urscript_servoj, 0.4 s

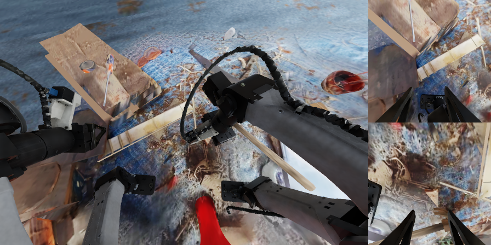R joints 32 84 62 -68 -10 -86, 192 -75 102, -8 16 -98, 88 47 0, 61. L joints 38 45 61 -81 16 31, 151 286 215, 50 3 -86, 5 -100 -1, 59. Camera 56 1 554, 37 5 -93, 6 -100 -3
servoj([0.5594, 1.4616, 1.0856, -1.1797, -0.1795, -1.4960]) # right
rq_move(89) # right
servoj([0.6546, 0.7795, 1.0684, -1.4061, 0.2847, 0.5386]) # left
rq_move(94) # left

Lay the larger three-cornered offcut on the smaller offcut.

servoj([0.5847, 1.4817, 1.0300, -1.0939, -0.1392, -1.4777]) # right
rq_move(90) # right
rq_move(91) # left
